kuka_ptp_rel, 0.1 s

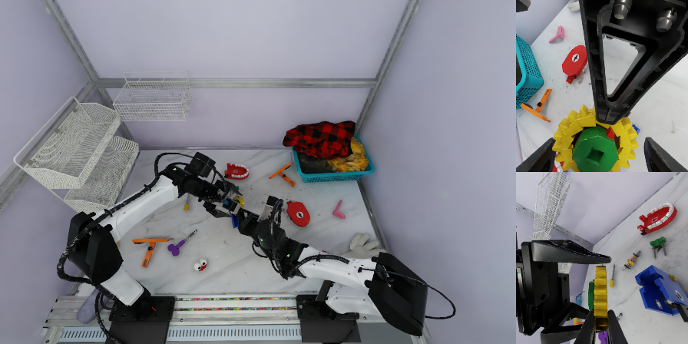R joints 57 69 29 27 22 61, 256 -21 210, 80 56 -22, 16 -56 -81, 11. L joints -32 97 83 -50 37 90, 288 8 200, -1 -70 -72, -77 47 -44, 78. Camera -105 -70 883, 62 -1 -79, -1 -100 1

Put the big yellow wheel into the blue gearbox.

R: PTP_REL {A1 1.62, A2 -0.31, A3 0.68, A4 -1.80, A5 2.54, A6 -3.14}
R: GRIP(0.0)
L: PTP_REL {A1 0.93, A2 -1.63, A3 -1.09, A4 -0.33, A5 -0.12, A6 -1.55}
L: GRIP(78.8)
